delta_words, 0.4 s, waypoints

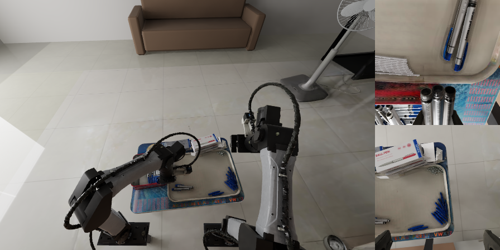R 230 512 325, 0 88 48, 100 0 0, 93. L -90 733 272, 0 100 1, 14 1 -99, 27. Camera 824, 0 76 64, 100 -1 0

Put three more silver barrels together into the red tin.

R right 0 L left 62 away 25 tipnear 1 tipleft 1 close 3
